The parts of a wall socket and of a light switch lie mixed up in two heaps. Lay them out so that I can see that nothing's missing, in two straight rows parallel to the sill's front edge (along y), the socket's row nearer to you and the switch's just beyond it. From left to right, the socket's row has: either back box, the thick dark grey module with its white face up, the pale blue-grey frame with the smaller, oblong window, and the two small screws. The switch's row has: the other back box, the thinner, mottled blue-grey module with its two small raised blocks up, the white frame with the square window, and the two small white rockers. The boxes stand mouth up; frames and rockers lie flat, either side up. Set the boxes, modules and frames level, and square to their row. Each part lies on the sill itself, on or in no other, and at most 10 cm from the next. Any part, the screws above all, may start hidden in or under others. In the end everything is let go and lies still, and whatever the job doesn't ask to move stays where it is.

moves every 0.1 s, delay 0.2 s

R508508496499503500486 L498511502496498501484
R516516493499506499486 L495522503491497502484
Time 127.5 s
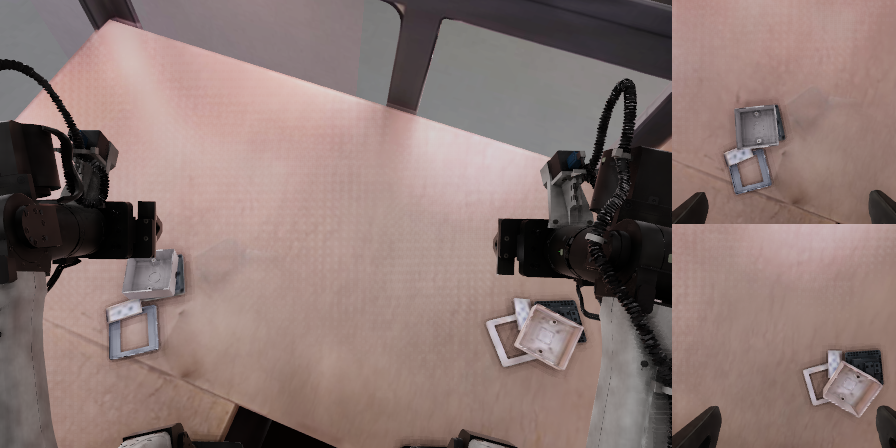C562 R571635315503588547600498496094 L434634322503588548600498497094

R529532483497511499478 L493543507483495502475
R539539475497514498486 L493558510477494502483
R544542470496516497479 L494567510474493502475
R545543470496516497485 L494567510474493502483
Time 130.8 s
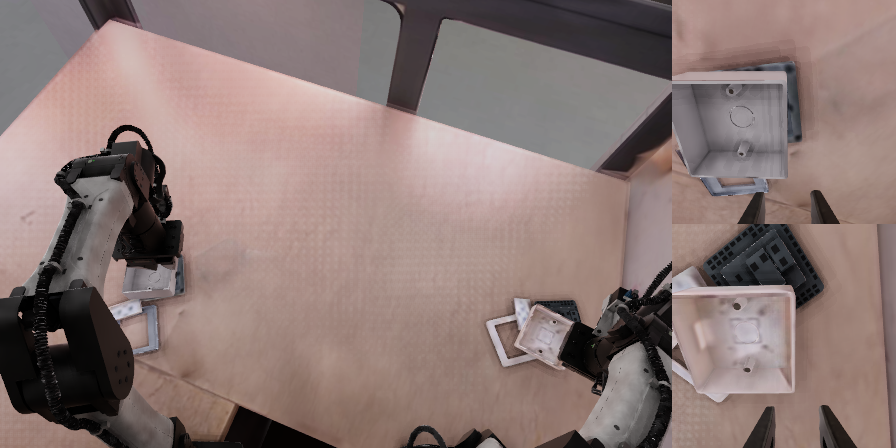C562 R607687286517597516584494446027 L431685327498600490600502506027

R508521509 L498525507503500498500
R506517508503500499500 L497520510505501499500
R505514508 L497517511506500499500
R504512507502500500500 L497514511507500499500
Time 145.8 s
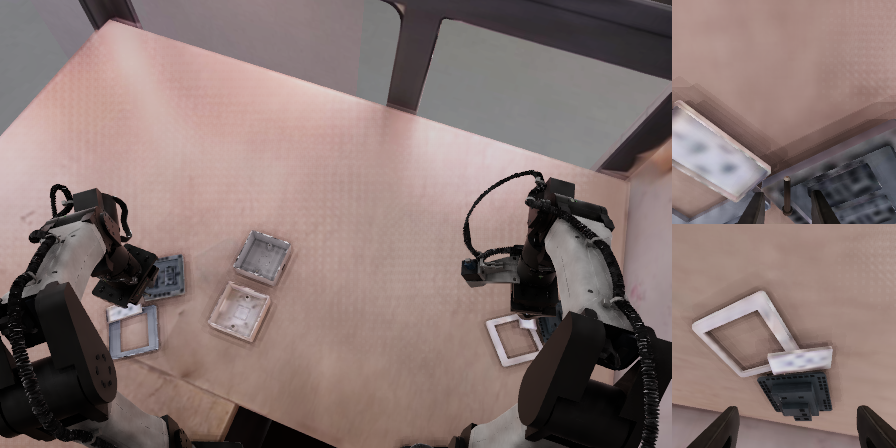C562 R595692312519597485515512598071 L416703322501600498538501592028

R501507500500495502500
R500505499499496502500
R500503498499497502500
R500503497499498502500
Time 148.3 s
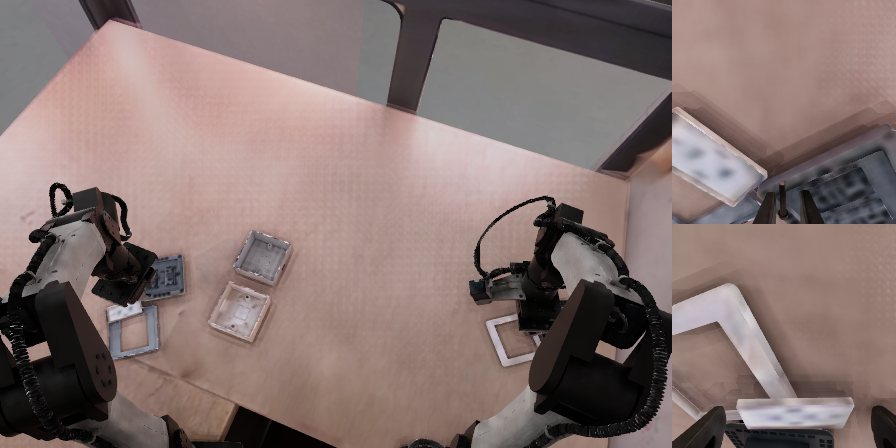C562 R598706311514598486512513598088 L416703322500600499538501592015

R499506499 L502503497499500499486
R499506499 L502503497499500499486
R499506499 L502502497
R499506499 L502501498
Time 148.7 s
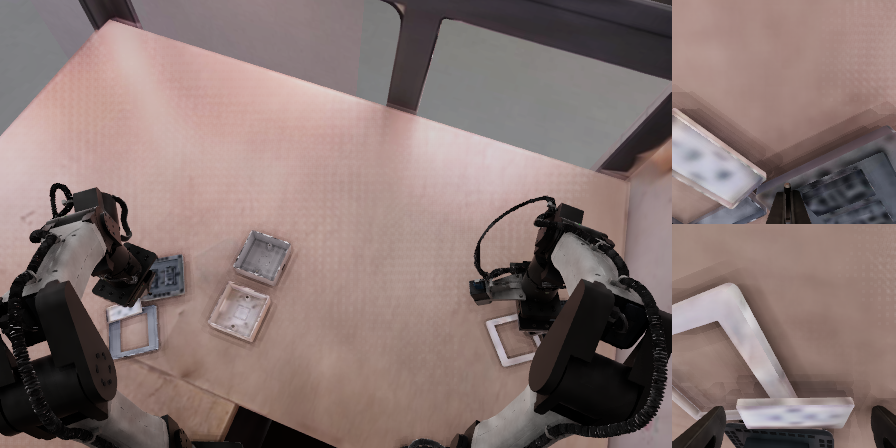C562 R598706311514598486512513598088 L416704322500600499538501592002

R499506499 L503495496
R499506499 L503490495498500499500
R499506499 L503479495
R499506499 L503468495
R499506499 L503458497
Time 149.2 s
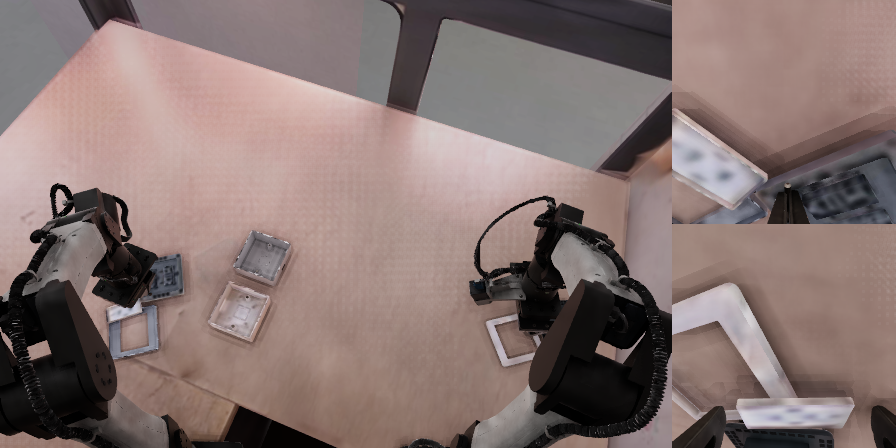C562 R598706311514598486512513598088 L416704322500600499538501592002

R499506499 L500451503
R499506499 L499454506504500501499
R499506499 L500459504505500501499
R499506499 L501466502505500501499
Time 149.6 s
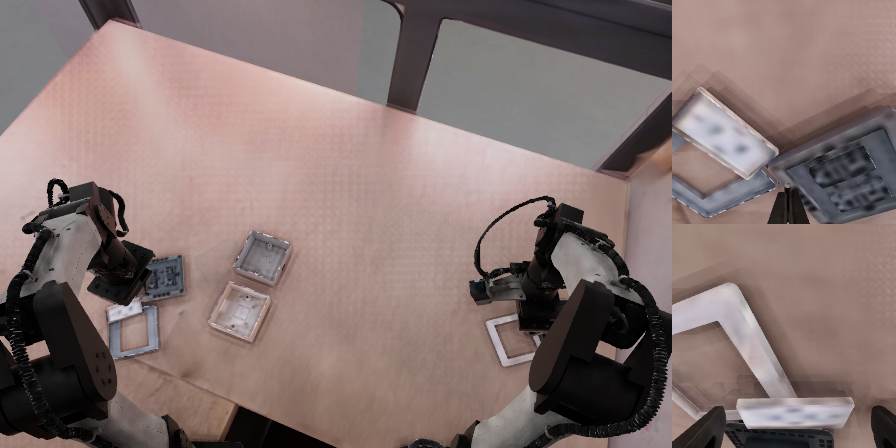C562 R598706311514598486512513598088 L416698321502600494538505592002

R499506499 L500468503505500501499
R499506499 L499469506507500502499
R499506499 L499469507507500502499
R499506499 L499471507507500502499
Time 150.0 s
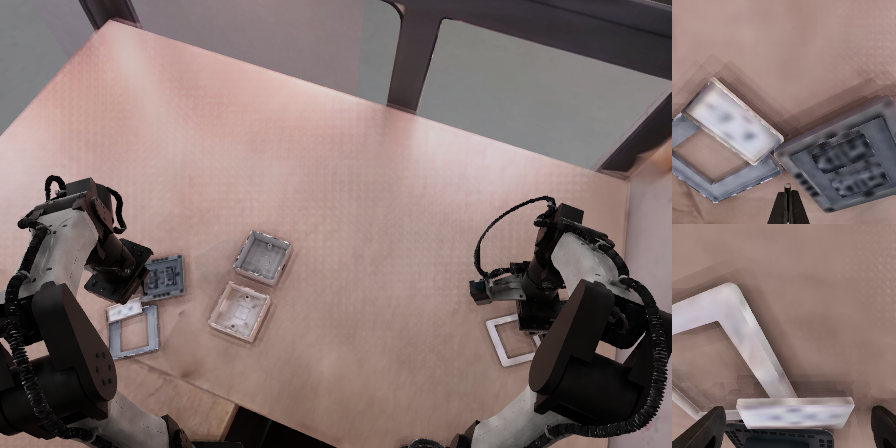C562 R598706311514598486512513598088 L416697320502600492538507592002

R499506499 L499471507508500502499
R499506499 L499474507507500502499
R499506499 L500482504505500501499
R499506499 L501492501
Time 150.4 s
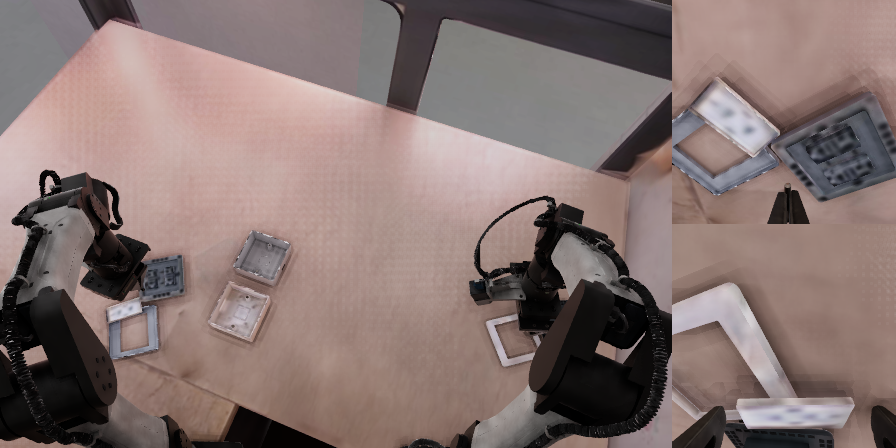C562 R598706311514598486512513598088 L416691322501600497538503592002

R499506499
R499506499 L501502500
R499506499 L501502501
R499506499 L501502501
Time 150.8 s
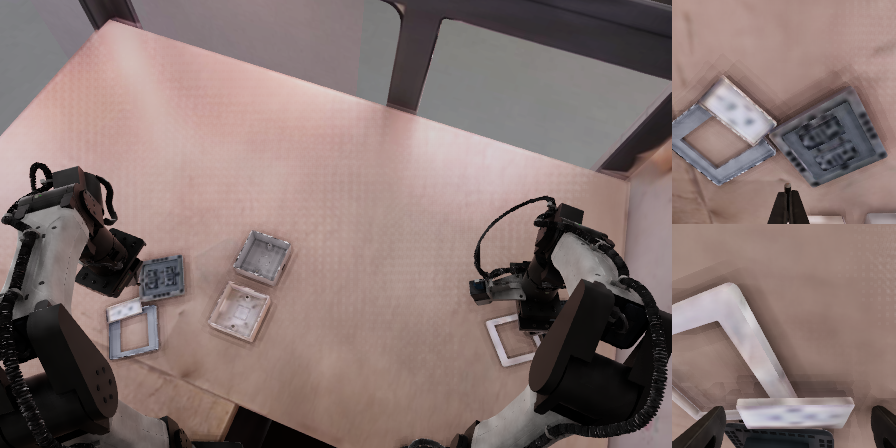C562 R598706311514598486512513598088 L416689322500600498538502592002

R499506499 L501502501
R499506499 L501502501
R499506499 L501502501
R499506499 L501502501
R499506499 L500502501
R499506499 L500502501
R499503499500500501460 L512503498500505500499
R499501499500500501460 L523504495501510500499
R498500498499500501479 L545506487501518500499
R498500498499500501487 L563504484503525501499
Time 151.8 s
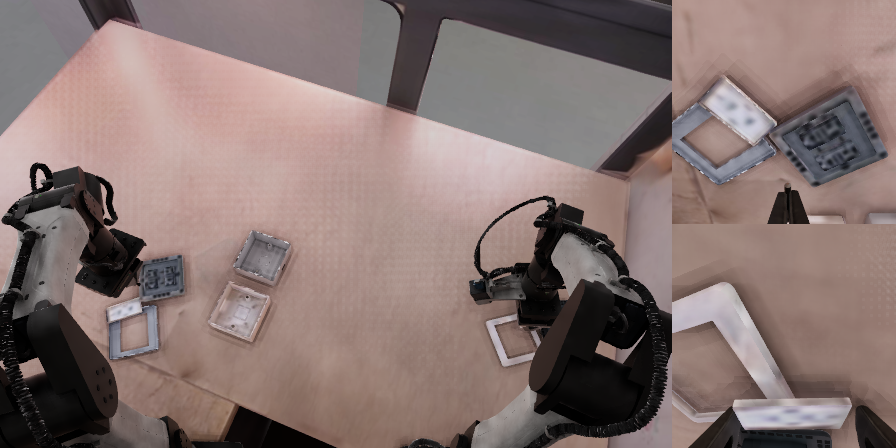C562 R598707312514598486512512599063 L418690321501600497540503592002

R498494497498500501487 L571502483504529501499
R497489495498500502487 L571502484504529500499
R497478495498500502490 L569505484504527500499
R497467495498500502490 L569507483503526499499
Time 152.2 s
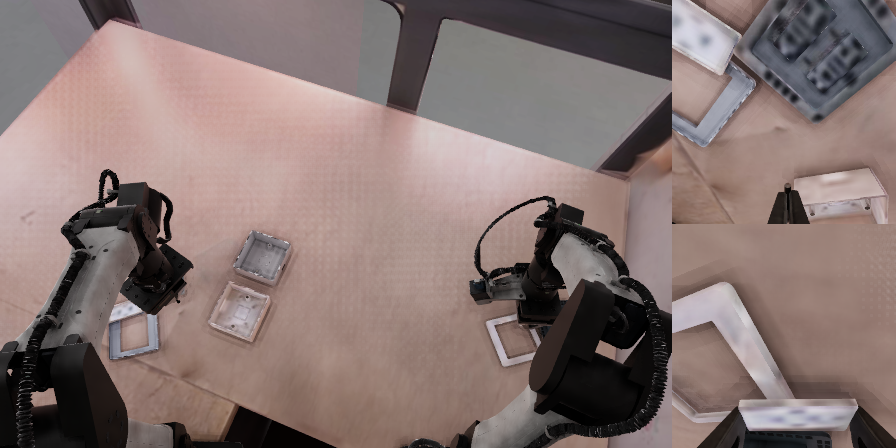C562 R598707311513598485512513598063 L443691312500600496569503572002

R499458499 L570507483503526499499
R499453501 L570506483503525499499
R499457499 L571506483503525499499
R498463497 L571507482503525498499
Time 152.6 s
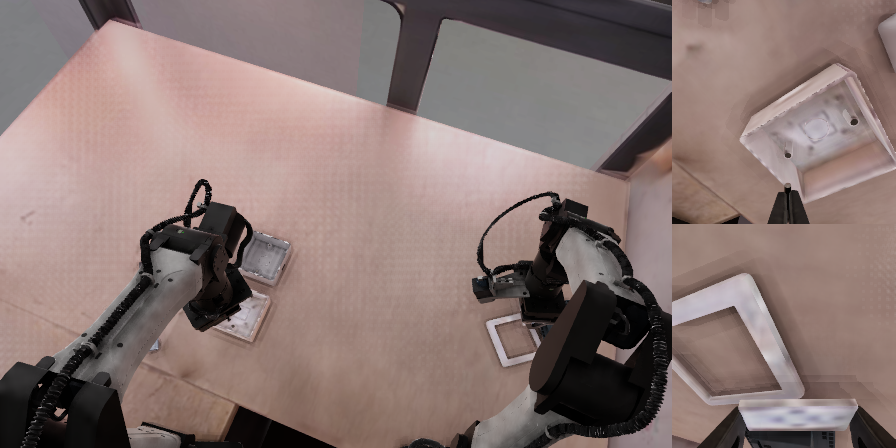C562 R598700312512598484511515598063 L467692305499600497589503545002

R497472496501500500490 L571508482502526499499
R497478497 L572509484501526499499
R498479499 L575507487501527499499
R499480500503500499490 L576506487501527498499
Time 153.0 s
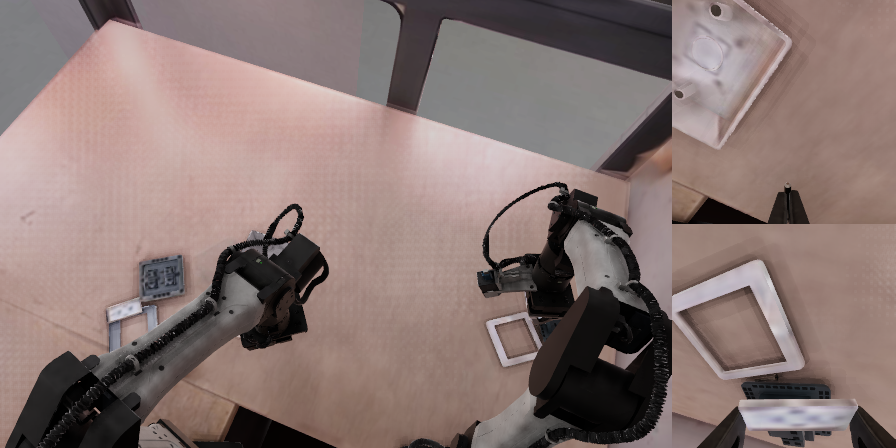C562 R598697311512598482511516598063 L486694297497600497599503517002

R499480501503500499490 L576506485501528498499
R499480501503500499490 L576507483501529498499
R499482501503500499490 L573510485501528498499
R499489500 L570513486501526498499
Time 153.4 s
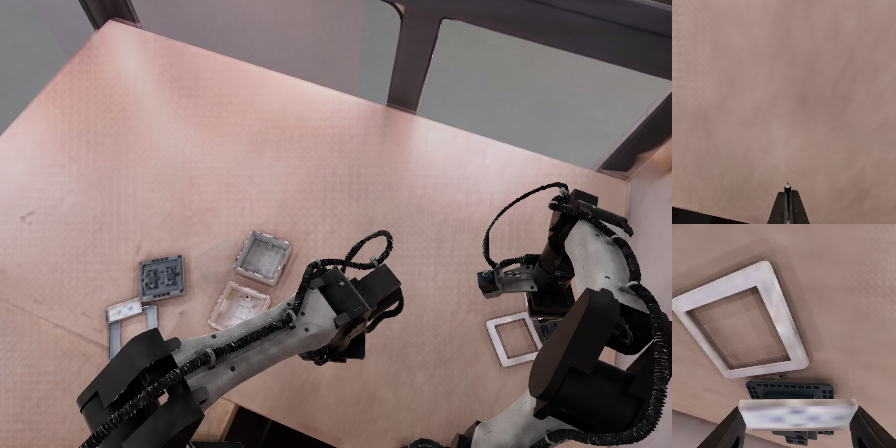C562 R598694311513598484512515598063 L513695290498600499599501483002

R498497499 L550521491501519499499
L534528494501513499499
R499502501 L516530498500507500499
R500502502 L511528500500504499499
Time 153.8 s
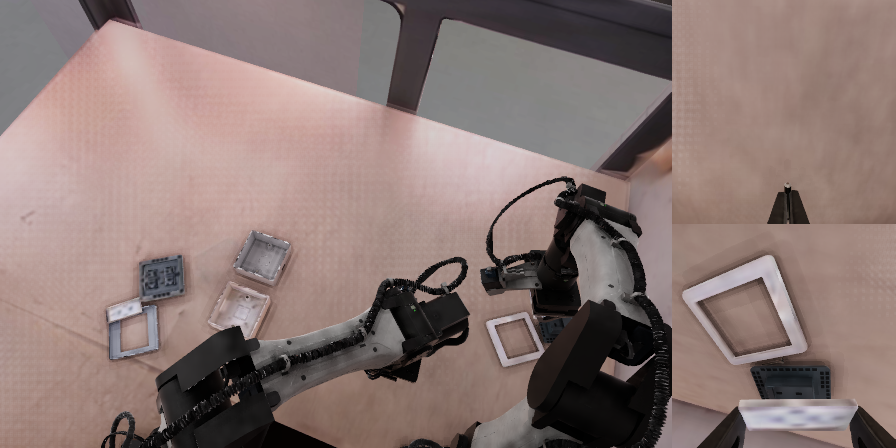C562 R598691311513598485512514598063 L528700286499600499594501466002

R500502502 L506525500500503500499
R501502501 L501524498
R501502501 L500521497499502502499
R501502501 L500519497499502502499
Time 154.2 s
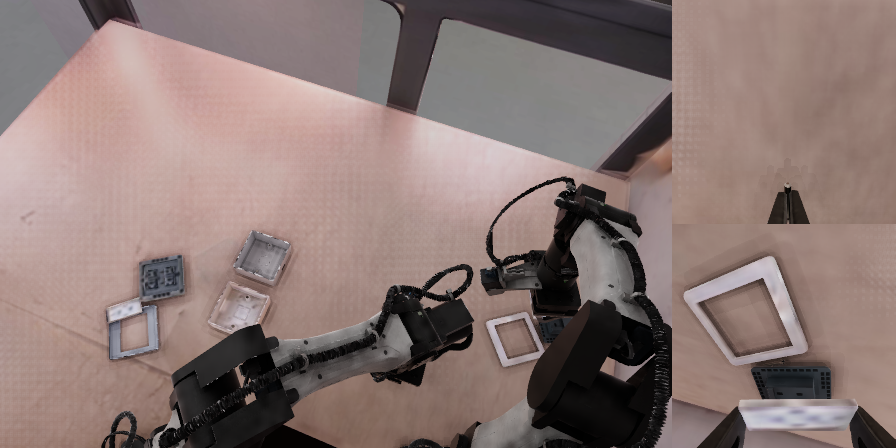C562 R598691311513598485512514598063 L529703286500600500594500465002

R500502501 L501516498499502502499
R500502501 L501515498
R500502501 L501514498
L501514498
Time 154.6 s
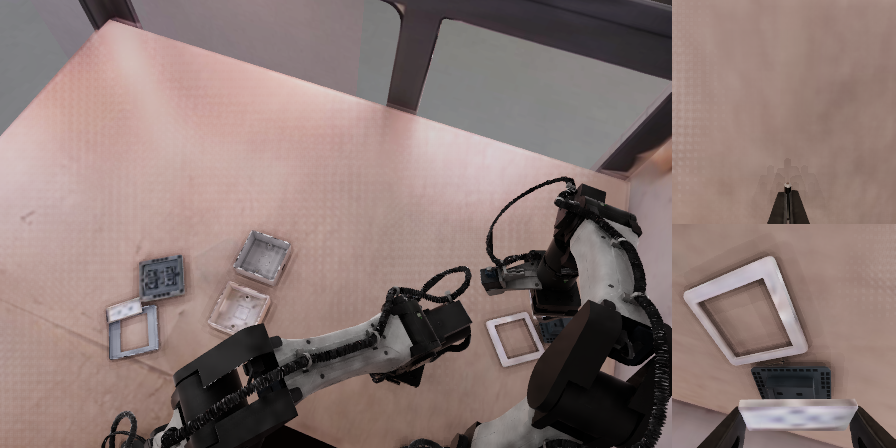C562 R598691311513598485512514598063 L529704286500600500594500465002

L501512497
L500507498
L500503498
hold
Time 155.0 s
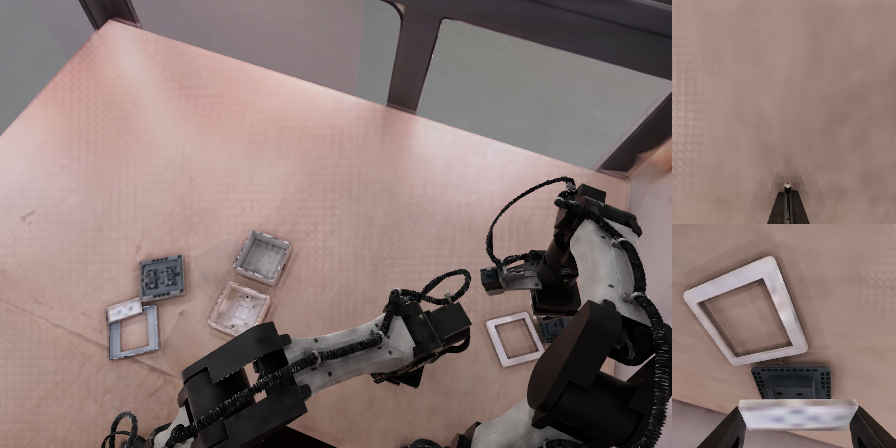C562 R598691311513598485512514598063 L529708286498600499593501464002

hold
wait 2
L500500499500500500517
L500499499500500500517
R488502501501503499490 L498492499500500501512
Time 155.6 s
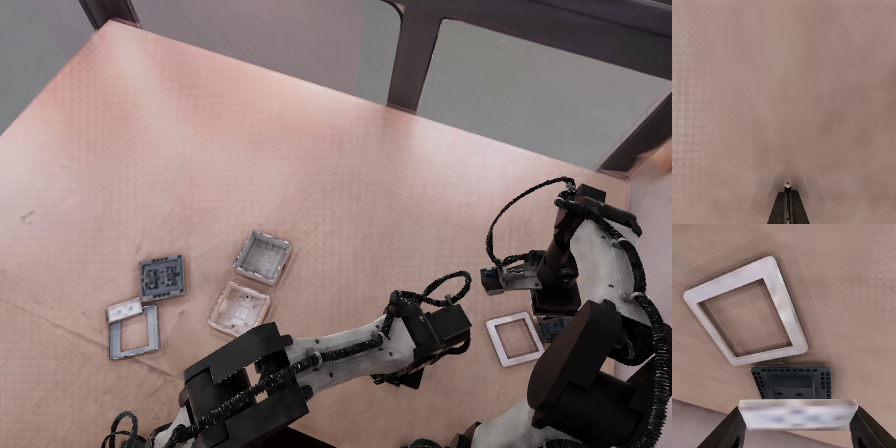C562 R598691311512598485512514598063 L529708286498600499593501463006

R476503501502506498490 L497484498
R452505499504510497490 L495466499499502501500
R433506496504512497490 L493449500500503500500
R424502495507515495490 L472445507500508497500
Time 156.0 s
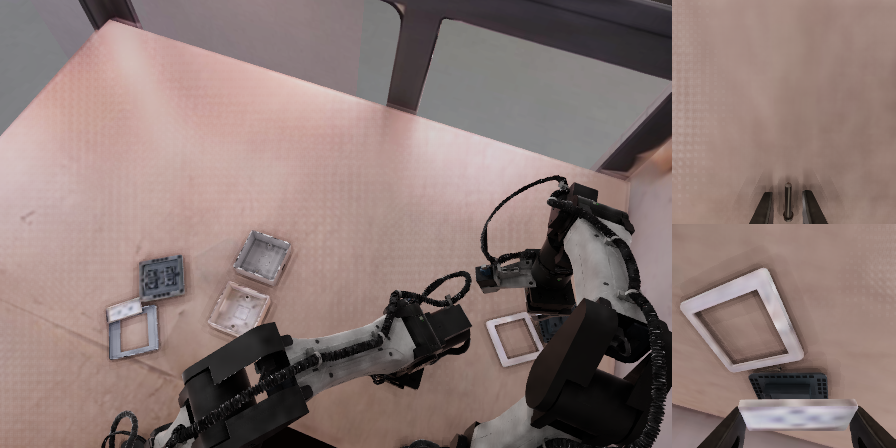C562 R592694312513598484514514598063 L528707285497600499593502463017

R424499497509517495490 L449447514501512494500
R426500496509519495490 L425457518501515493500
R428502496508520496490 L414469521500516494500
R432505498509521496490 L416480519500519494500
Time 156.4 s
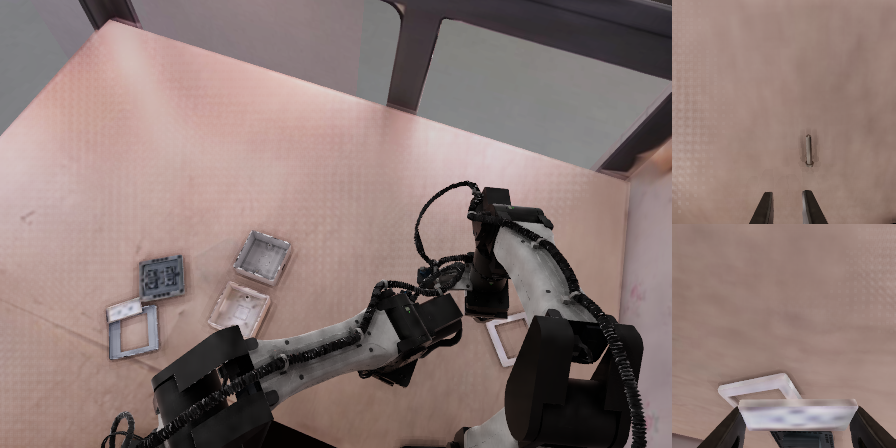C562 R566696312517598487520510597063 L517696288501600498589498455017

R436509499510522497490 L421484517500522494500
R455518500507517498490 L424484516501523492500
R472527500505511499490 L425483516501524491500
R489528499502507500490 L423484514501525492509
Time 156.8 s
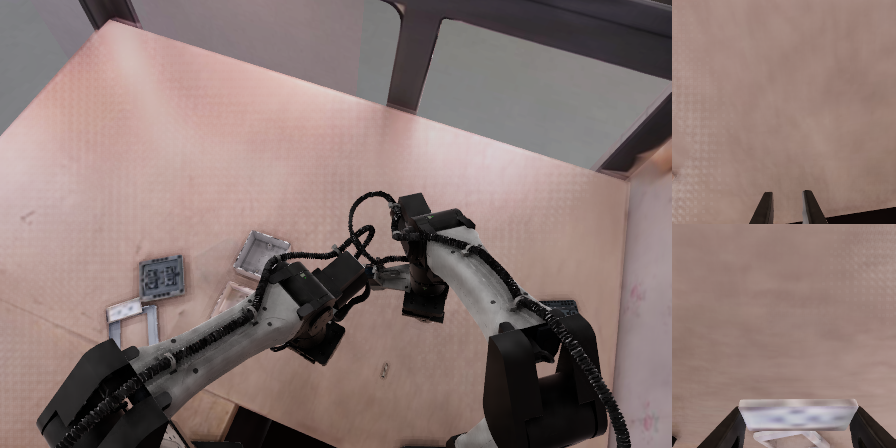C562 R544697313519598493531501595063 L490693296505600495583493444018

R498525496501504499490 L423485511501526493509
R500519496500503499490 L423486507500527493513
R500516495 L424486505500527493509
R501511494499501499490 L425485505499527492513
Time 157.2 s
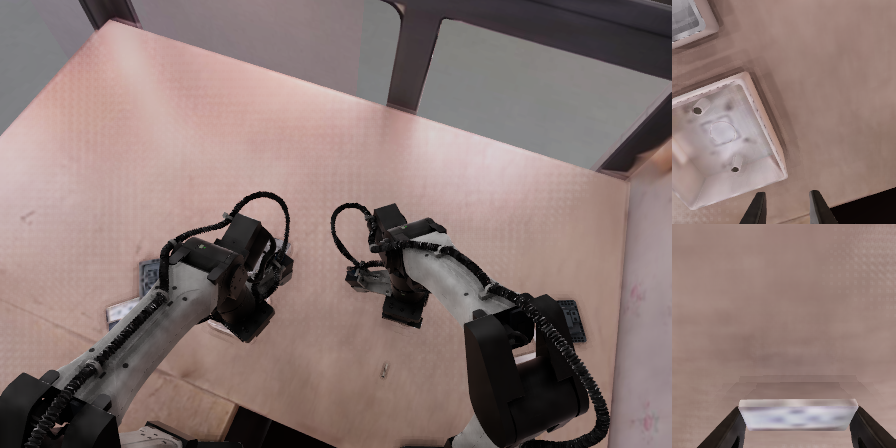C562 R542705313519598493536500593063 L460691305512599494572488432032

R501507493 L427484508499527492508
R501505494 L428483512499527492512
R501504494 L428484511499526491508
R501504494 L429483509499525491512
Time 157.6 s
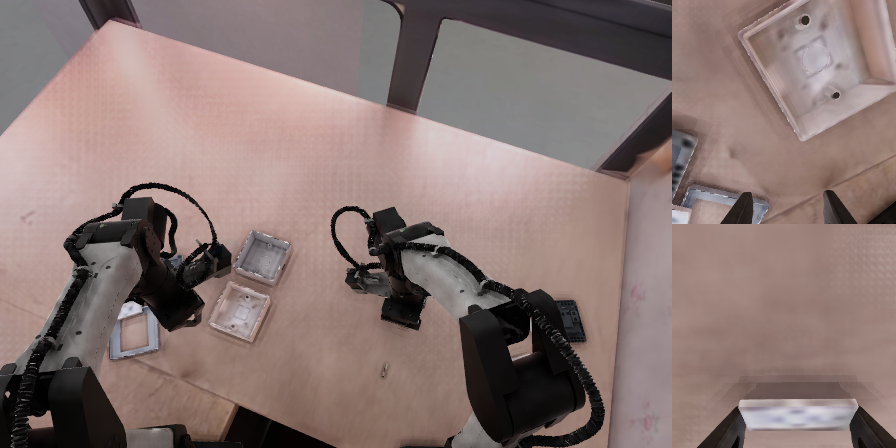C562 R542706313519598493536500593063 L437690310515598492560484422045

R501504493 L429483508499524491509
R501503494 L436491505499523493505
R500502496 L442498502499522494500
L469506493496515495500
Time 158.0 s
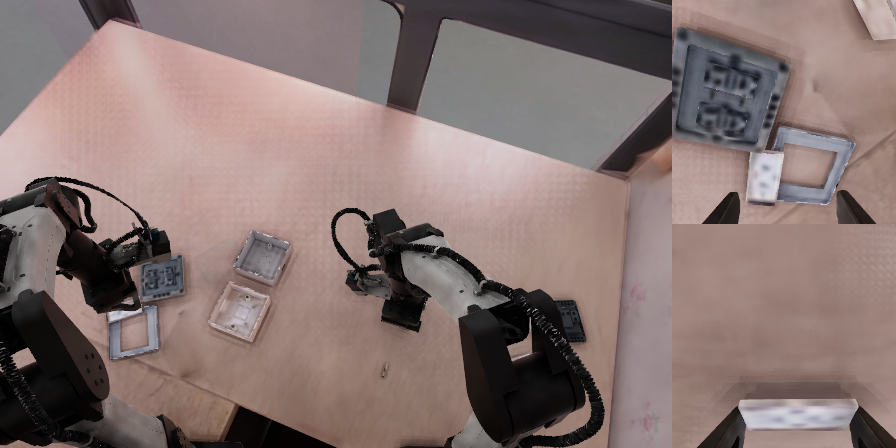C562 R542707311520598492536501593063 L411689318520598491544483412057

L490509487495508496500
L503503484495504497500
L504499487495502498500
L502495491497501499500
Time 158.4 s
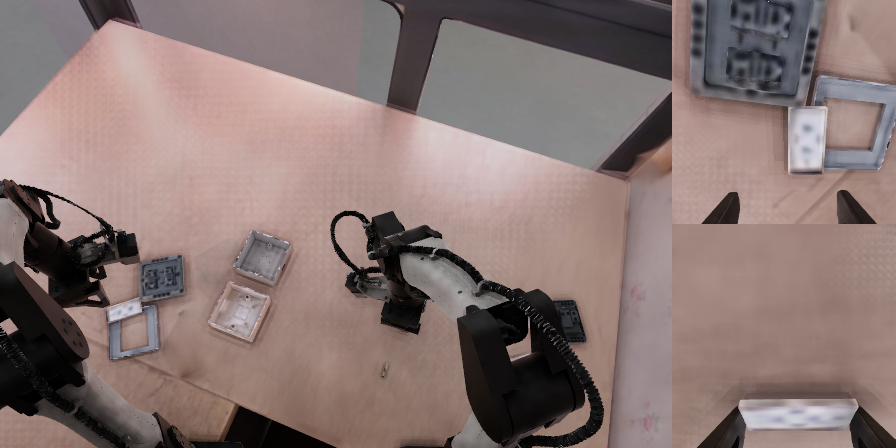C562 R542707311520598492537501593063 L404694318523597488534480408057

L501494492
L501494492497500500500
L501494492497500500500
L501494492497500500500
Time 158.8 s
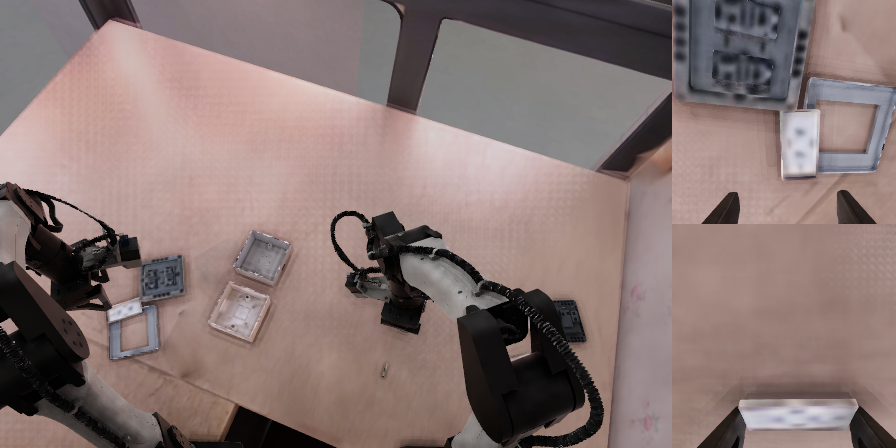C562 R542708311520598492537501593063 L404694318523596487533480408057

L501495492
L501495493
L501495495
L501495497
L500496499
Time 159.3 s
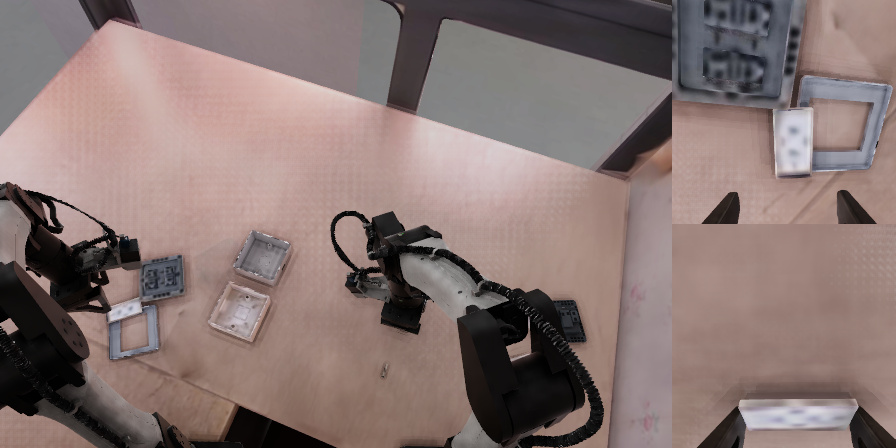C562 R542708311520598492537501593063 L404693316524596485533477408057

L500496501
L499497502
L499497502
L499497502
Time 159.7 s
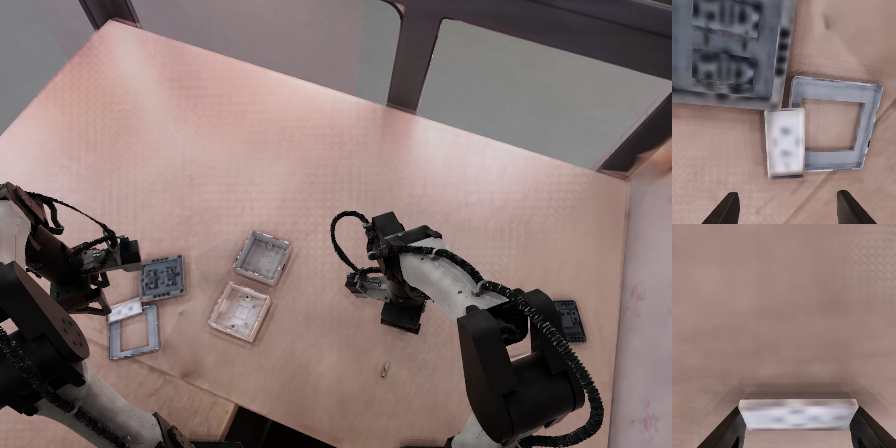C562 R542708311520598492537501593063 L404693315524596484533476409057

L499497502
L499497502
L499498502
L499499502
L499499502
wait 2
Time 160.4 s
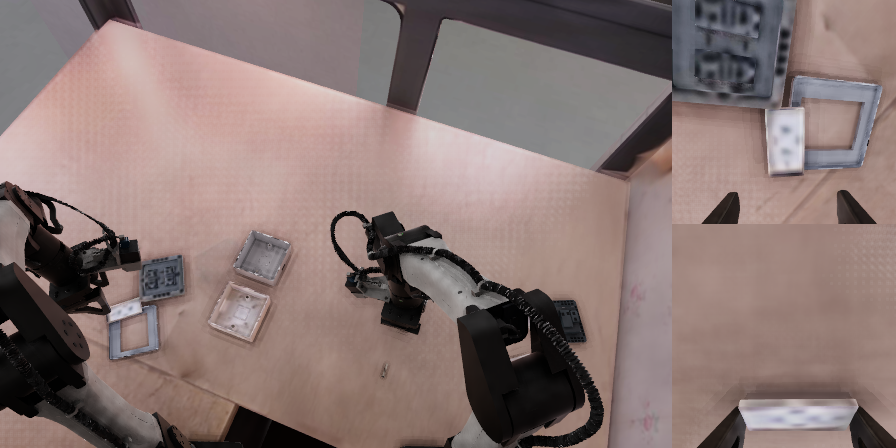C562 R542708311520598492537501593063 L404693316524596484533477408057

hold
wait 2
R500499501500500500515 L500510502503499500500
R500498501500500500515 L501519505506499500500
R499491499499500500512 L504525503505499500500
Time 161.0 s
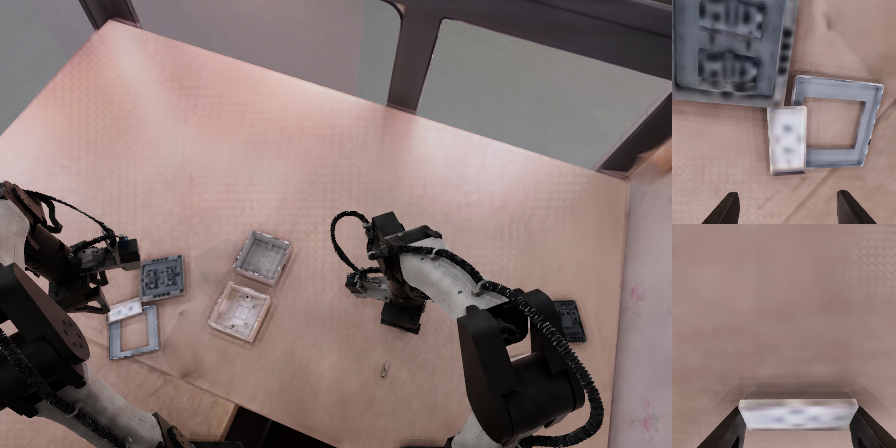C562 R542708311520598492537501593070 L404693316523596485533478408057

R499484498 L505528501504499499500
R497469499499502500500 L505526502504499499500
R494454502 L506524503504499499500
R514450499504517503500 L506521503503499499500
